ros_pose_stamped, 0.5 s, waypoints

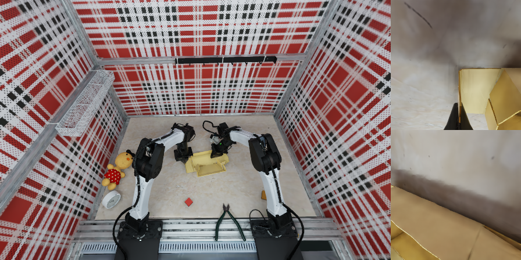R 388 -55 15, -13 52 -84, 23 -81 -54, 0. L 340 114 35, -15 -2 -99, 21 -98 -1, 1. Camera -123 35 884, 64 1 -77, 0 -100 -2
right_pose: {position: {x: 0.3875, y: -0.0548, z: 0.0153}, orientation: {x: -0.951, y: -0.129, z: 0.028, w: 0.279}}
right_gripper: {position: 0.0000}
left_pose: {position: {x: 0.3398, y: 0.1144, z: 0.0349}, orientation: {x: 0.991, y: 0.107, z: -0.078, w: 0.004}}
left_gripper: {position: 0.0014}

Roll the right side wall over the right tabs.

right_pose: {position: {x: 0.3846, y: -0.0601, z: 0.0064}, orientation: {x: -0.958, y: -0.126, z: 0.036, w: 0.254}}
left_pose: {position: {x: 0.3480, y: 0.0864, z: 0.0727}, orientation: {x: 0.992, y: 0.107, z: -0.072, w: 0.008}}
left_gripper: {position: 0.0000}
